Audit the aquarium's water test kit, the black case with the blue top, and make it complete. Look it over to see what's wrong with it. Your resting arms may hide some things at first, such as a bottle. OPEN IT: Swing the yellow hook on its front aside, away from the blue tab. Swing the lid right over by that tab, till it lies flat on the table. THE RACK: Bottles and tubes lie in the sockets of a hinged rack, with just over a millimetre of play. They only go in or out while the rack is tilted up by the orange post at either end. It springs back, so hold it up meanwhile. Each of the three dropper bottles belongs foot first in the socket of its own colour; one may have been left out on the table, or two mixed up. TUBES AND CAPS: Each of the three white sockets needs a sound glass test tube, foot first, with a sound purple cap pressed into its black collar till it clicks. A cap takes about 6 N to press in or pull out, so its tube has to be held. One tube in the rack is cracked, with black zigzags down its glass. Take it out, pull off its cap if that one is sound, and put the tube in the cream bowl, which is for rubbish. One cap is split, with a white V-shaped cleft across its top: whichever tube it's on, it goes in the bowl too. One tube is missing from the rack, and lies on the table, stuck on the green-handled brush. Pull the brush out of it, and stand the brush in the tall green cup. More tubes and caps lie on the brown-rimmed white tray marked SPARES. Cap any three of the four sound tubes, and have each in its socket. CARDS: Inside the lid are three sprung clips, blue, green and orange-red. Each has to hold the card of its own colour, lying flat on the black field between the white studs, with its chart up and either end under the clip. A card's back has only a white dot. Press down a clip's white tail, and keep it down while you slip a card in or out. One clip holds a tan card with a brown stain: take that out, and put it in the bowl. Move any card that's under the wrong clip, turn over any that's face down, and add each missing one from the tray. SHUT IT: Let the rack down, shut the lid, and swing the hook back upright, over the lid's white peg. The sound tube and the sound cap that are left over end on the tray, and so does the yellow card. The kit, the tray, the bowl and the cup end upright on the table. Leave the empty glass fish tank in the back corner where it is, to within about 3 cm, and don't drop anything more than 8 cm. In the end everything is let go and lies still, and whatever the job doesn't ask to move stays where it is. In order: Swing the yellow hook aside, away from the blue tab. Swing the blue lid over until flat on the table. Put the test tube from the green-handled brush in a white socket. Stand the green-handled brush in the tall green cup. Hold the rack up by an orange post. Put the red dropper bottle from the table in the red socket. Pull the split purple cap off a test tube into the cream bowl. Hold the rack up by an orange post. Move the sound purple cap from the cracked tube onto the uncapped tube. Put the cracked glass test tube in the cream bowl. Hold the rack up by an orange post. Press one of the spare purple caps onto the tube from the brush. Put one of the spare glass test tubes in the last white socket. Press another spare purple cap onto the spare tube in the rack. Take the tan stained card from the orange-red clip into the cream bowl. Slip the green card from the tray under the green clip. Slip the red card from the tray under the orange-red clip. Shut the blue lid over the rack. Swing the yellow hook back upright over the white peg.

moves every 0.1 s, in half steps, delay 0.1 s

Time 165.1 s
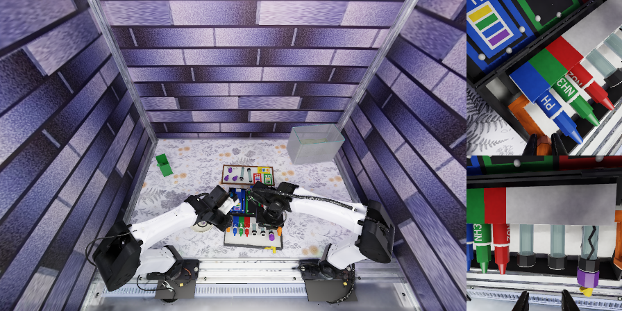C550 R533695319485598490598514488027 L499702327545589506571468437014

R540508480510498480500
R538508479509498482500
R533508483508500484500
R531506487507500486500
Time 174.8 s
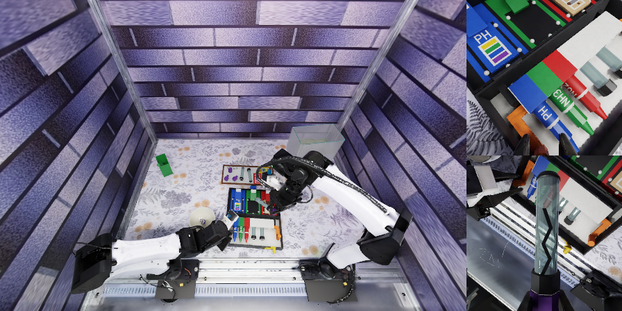C550 R535661323465591477577541548021 L500707323552570549570498428026

R419508526495464536490 L466490478497498510500
R417512525496466534490 L457480478503506511500
R413514525498468535490 L450474479509512514500
R410518526496468534490 L450468479512514511500
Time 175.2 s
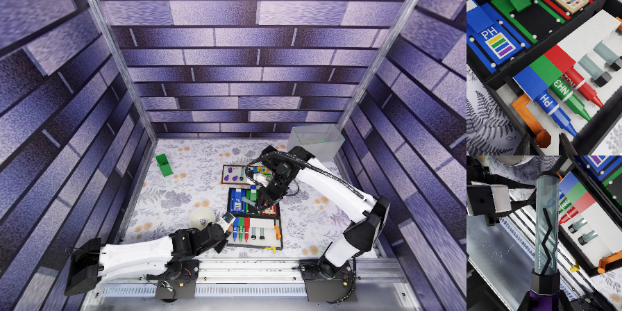C550 R525664327460587470564550559021 L495703320554568549569498427026

R407528524494470533490 L454470485518520514500
R402532520494470533490 L455480491519524519500
R399532518496470534490 L456484493521526520500
R422520512496476529490 L457476496527532518500
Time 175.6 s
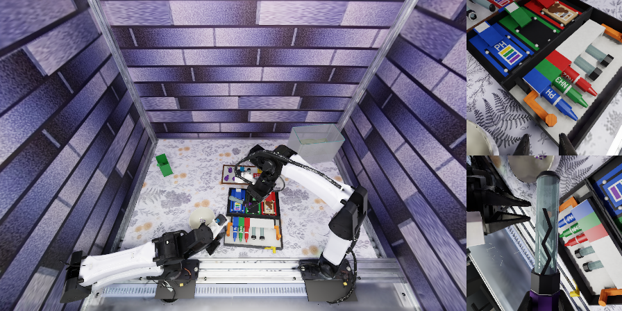C550 R514670332456582464552556565021 L490696319558562552563506422026

R448508505497484523490 L461472493529540517500
R470496498497490519490 L462470494531546518509
R477492497496492516490 L471466492533550519509
R478494495494494515490 L481462488534556517509
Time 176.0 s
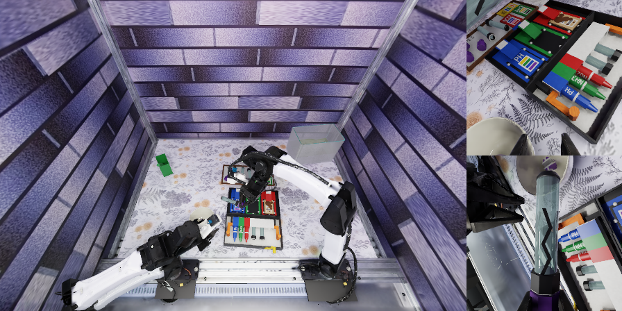C550 R510672333455581463547557567021 L484692322561556556556520420032

R478494495494494515490 L494458481535564516500
R482496495495494513490 L503454481535568511500
R486500497495496509490 L513450480536572509500
R492504498 L523448481537576508500
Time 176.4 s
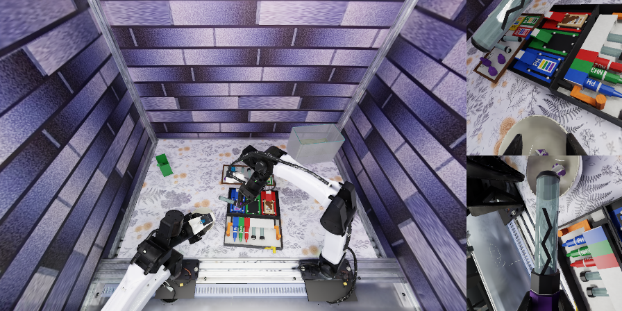C550 R508671332451578461542560568021 L477687327563553557543538418038

R498506499 L530444482538576504500
R500504500 L531440487540574500500
L530436493544570498500
R503502499 L530434502544568498500
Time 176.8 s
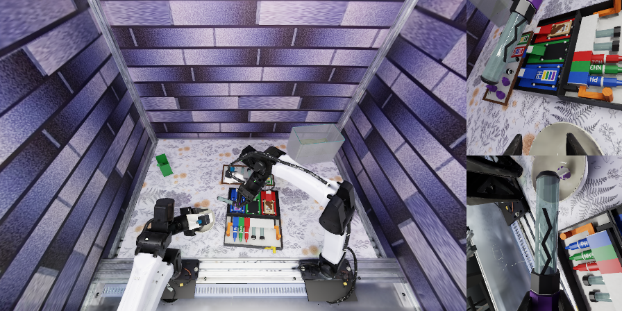C550 R507671332450576459540562567021 L477681330574549546515554417038

R503504499 L529434508543564495500
R503502499 L531434514543558495500
R503504499 L531438514539552493500
R503502499 L527446509533542492500
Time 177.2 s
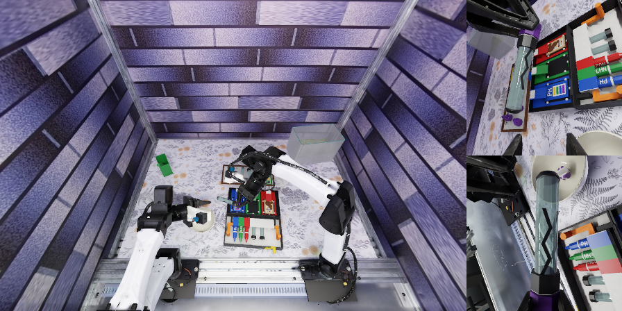C550 R507671332450576459540562567021 L480674334583545534494568427038

R503502499 L531458505525532490500
R503502499 L533472497516524490500
R503502499 L535480493509518491500
R503502499 L530484493505514491500
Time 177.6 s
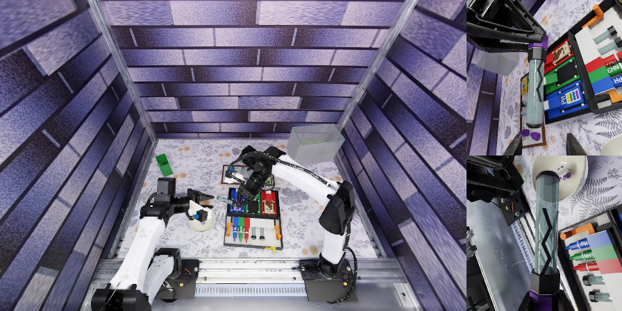C550 R507671332450576459540562567021 L483672337586542530486575435038

R503502499 L524492497497510492500
L521500498495508493500
L521506498492506494500
L520508497493506496500
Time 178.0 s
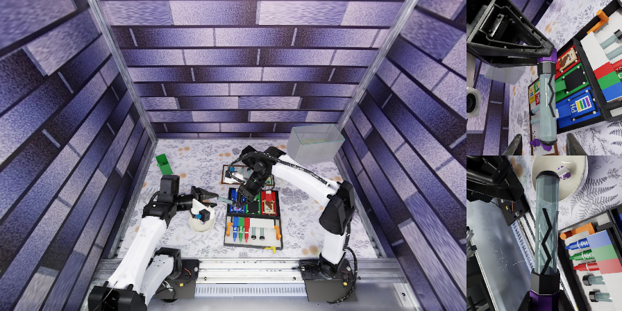C550 R507671332450576459540562567021 L487670338588539528485578440038

L513506496491504495500
L506504492491502495500
L503504490491502495500
L505506487490504497500
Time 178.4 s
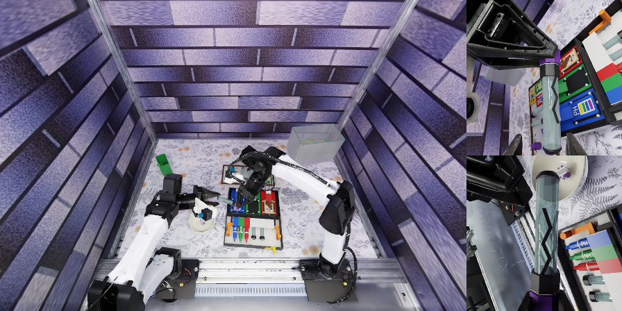C550 R507671332450576459540562567021 L488670339588538528485579440038

L505506487490504497500
L505504487490504497500
L502504487490504497500
L504504488493504496500
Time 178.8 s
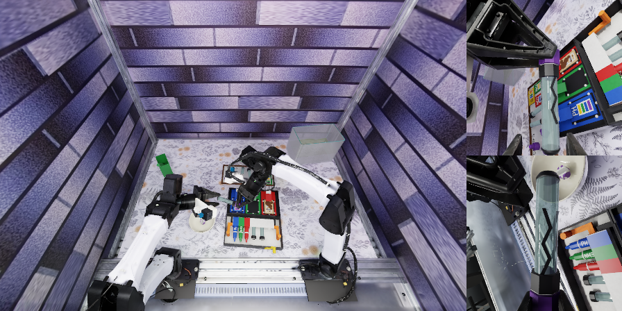C550 R507671332450576459541562567021 L488671339588539527485577439038

L503502490495504497500
L503500495
hold
hold
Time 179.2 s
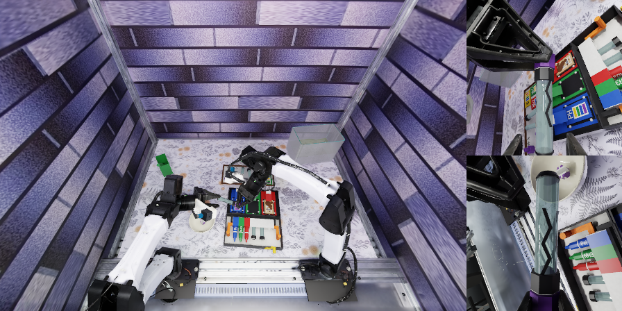C550 R507671332450577459541562567021 L489671338589538525485576436038

hold
hold
L512502504502502501500
L521506506504504502500
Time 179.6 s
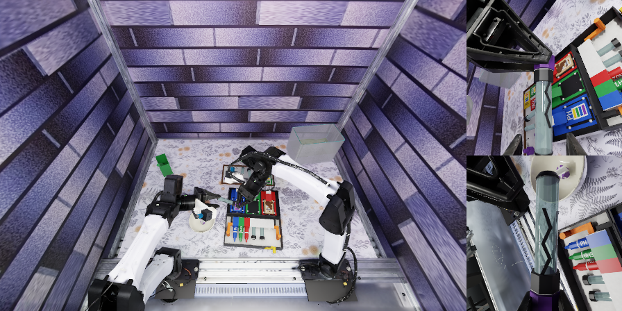C550 R507671332450577460541562567021 L489671337589538524484576436038

L526508511
L519508516505498503500
L512508520505494503500
L511508522505492503500
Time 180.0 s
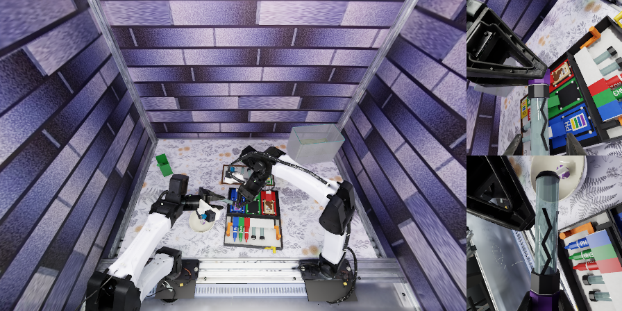C550 R507671332450577460541562567021 L493672336591538519482575437038

L511508522505492503500
L511508522505492503500
L512508524505492503500
L507506522505492503500
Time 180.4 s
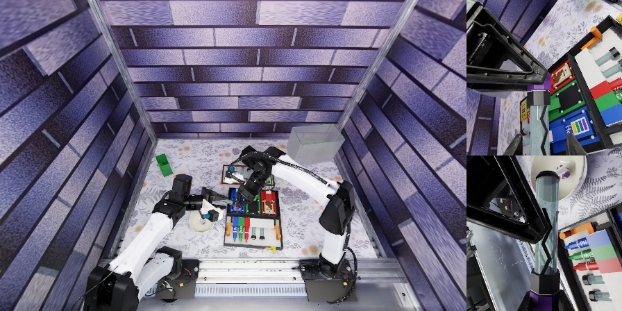C550 R507671332450577460541562567021 L496673337591538519481575437038

L503504520505492503500
L497502519508492502500
L496502516506492501500
L497502514505492503500
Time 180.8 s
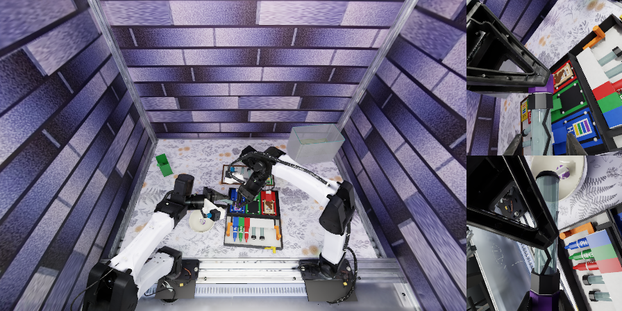C550 R507671332450577460541562567021 L497674338591538519482576437038

L497500514505492503500
L496500512505494503500
L498498508
L498498504
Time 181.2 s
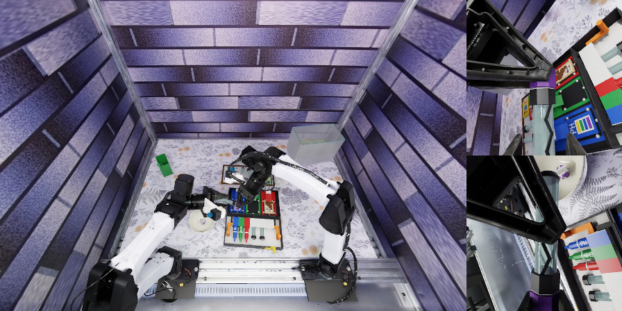C550 R507671332450577460541562567021 L496674339589539522483576438038

hold
hold
hold
L500498500500500500492
L500500500500500500492
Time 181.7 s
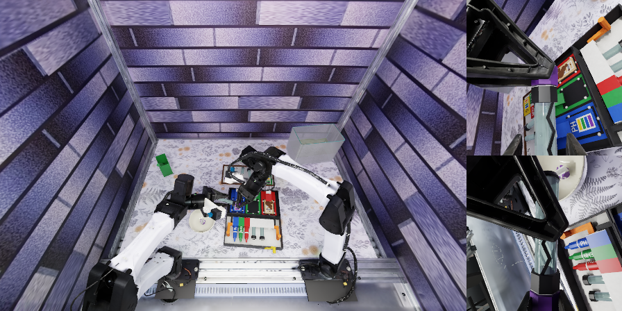C550 R507671332450577460541562567021 L496674340589539523483577438037

L500500500500500500484
L500500500500500500484
L500500500500500500484
L500500500500500500490
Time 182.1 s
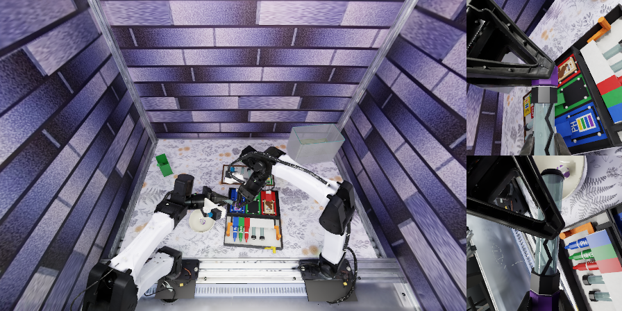C550 R507671332450577460541562567021 L496674340589539523483577438017

L500500500500500500491
L500500500500500500493
L500500500500500500493
hold
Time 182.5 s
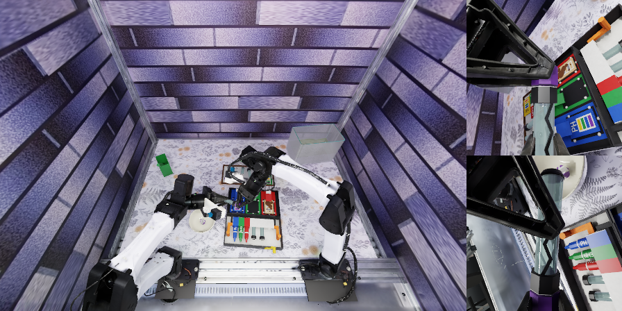C550 R507671332450577460541562567021 L496674340589539523483577438017

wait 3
R505500498 L495500502
R512498495 L489502503
R512498495 L491500504
R513496496 L491498504510500494490
R519494494 L490496506520500488490
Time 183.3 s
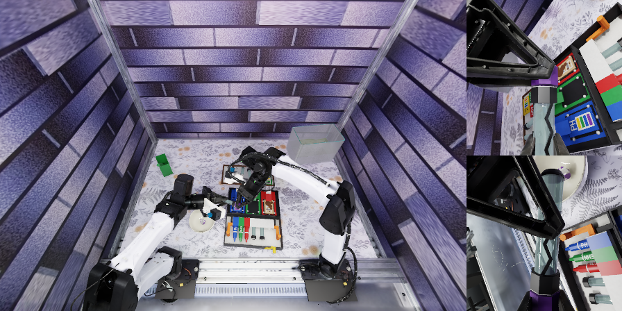C550 R507672332449576460540562567021 L496674340589539523483577438017

R521492490 L487496507531498484490
R524490488 L486492511534496482490
R528486490 L487492512513498493490
R532484490 L489492512492500503490
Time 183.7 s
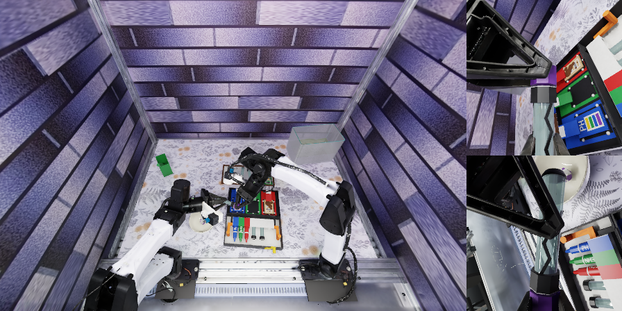C550 R506673332448575460538563568021 L495675339592529528488585449017

R535486489499500493490 L489494512474500511490
R536488487499500493490 L487498512464500518490
R535492484497498492490 L484504505458500521490
R535496480497498489490 L481508502455500522490
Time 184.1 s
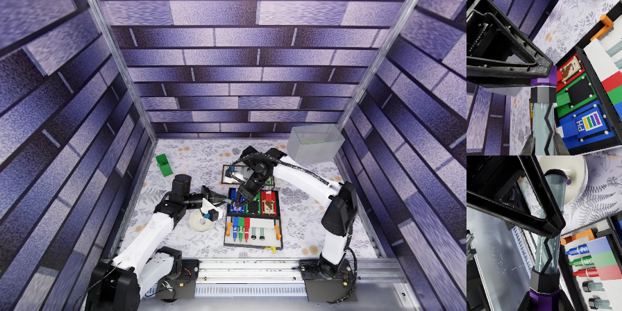C550 R506671333446575462539562568021 L495673341590538520481577439017

R535496480497498489490 L481510502467498517490
R531498480496498491490 L485508499481498511490
R523496485496498494490 L489504499493498505490
R514492494 L494500499
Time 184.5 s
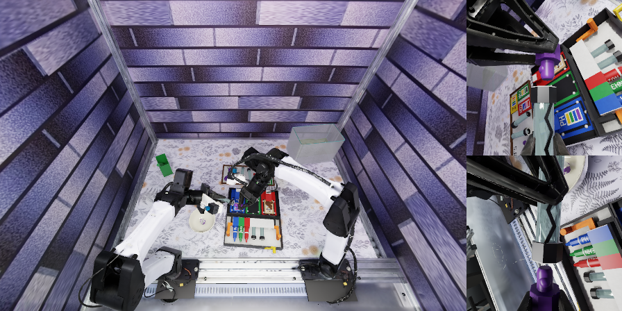C550 R509672331450576459541562566021 L493675341587546516477567430017

R506490501 L496496503
R503490504 L496494503
R500494504 L498494504
R499496506 L498494504
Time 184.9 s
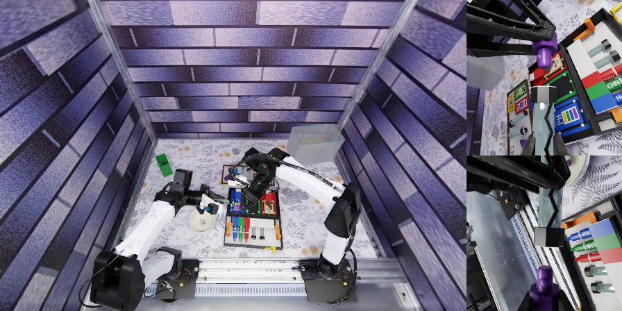C550 R511671330451577459541562567021 L493675341587547516477567429017

R497498505
R497498505
R496498503
R496498503
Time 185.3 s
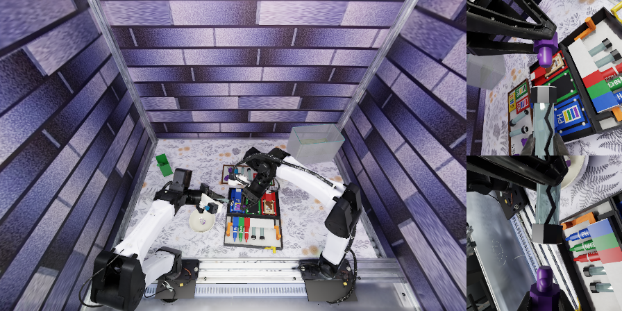C550 R511671330451577459541562567021 L492675341587547516477567429017

R496498503
hold
R503498499 L496500503
R508496497 L493500505
R512504490500508496490 L485508499495500509490
R513512484499516493490 L481516493492502516490
R516528472497530485490 L471528483485502530490
R513540471495540479490 L461542480479500541490
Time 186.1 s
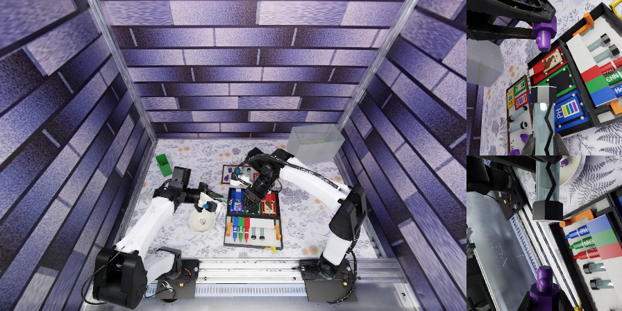C550 R514671328450578463546560565021 L490675342584552515473564428016

R507546468494546477490 L452552475474498547490
R504546471494550477490 L446558470471498552490
R506548476495554475490 L443560466470498554490
R506548479497556476490 L441560465471498557490
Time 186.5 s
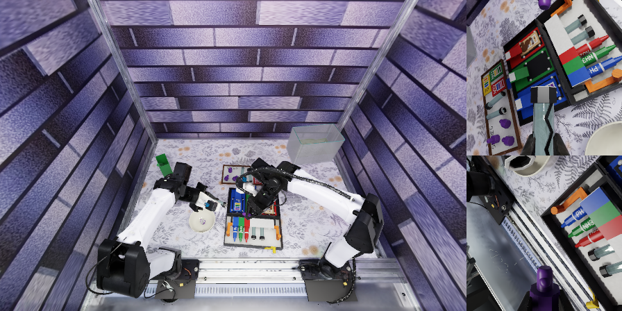C550 R517677321453583470565555552021 L484681341570571509462549421017

R506548479497556476490 L441558465471498557490
R506548479497558476490 L440556463471498557490
R506548479497558476490 L442554464471498557490
R508548480497558476490 L440552463471498557490
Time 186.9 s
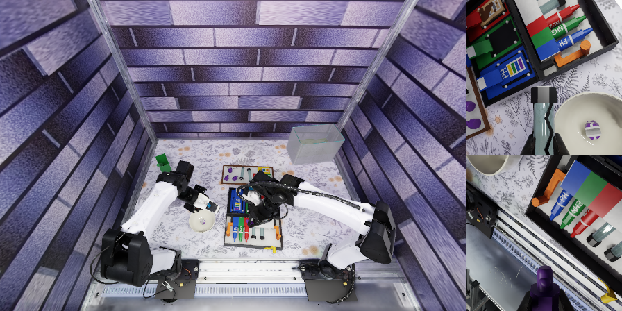C550 R519683316458588479582547534021 L476688338550587501453528416017

R511548479497560476490 L440550463469498556490
R513548480499560475490 L440548465469496556490
R514548478499560475490 L453534469476496542490
R514550478499560475490 L468520475485498528490
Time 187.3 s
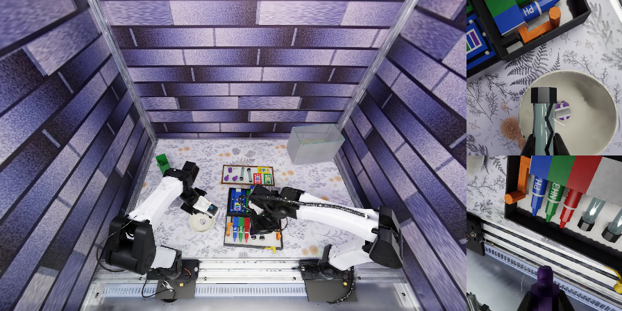C550 R521688310465593487592537513021 L469695336528595490450506414017

R515554480498556477490 L480508478491498518490
R514554485499552479490 L488504480492500512490
R513550488500544482490 L492504480492500507490
R508538497502532487490 L494502481492500507490
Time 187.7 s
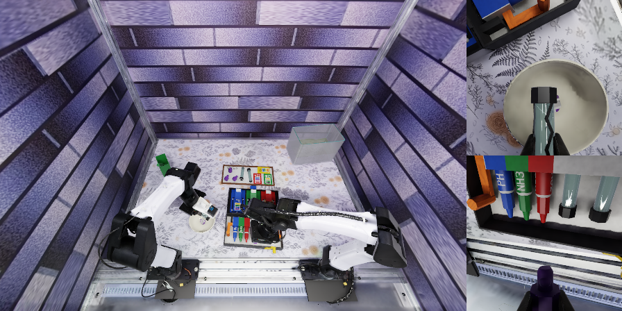C550 R523694306472596491596528494021 L467696335524597489450502413017

R504534506504522493490 L497502485493500505490
R503536511503514495490 L497502487
R505540512503510495490 L498502495
R504538513503506495490
